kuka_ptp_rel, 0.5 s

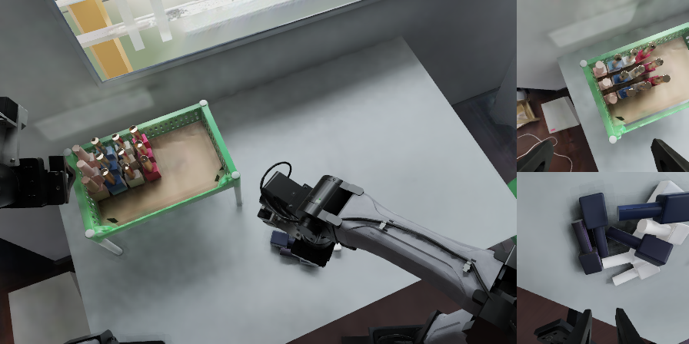R joints 50 97 76 -72 8 -12, 199 -101 117, 5 -12 -99, 88 -46 10, 24. L joints 12 76 99 -84 8 10, 276 350 321, 48 -2 -87, 0 -100 2, 92. Camera 31 23 878, 39 -2 -92, -5 -100 0

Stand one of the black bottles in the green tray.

R: PTP_REL {A1 3.24, A2 6.12, A3 2.52, A4 0.99, A5 -0.07, A6 -2.48}
R: GRIP(24.0)
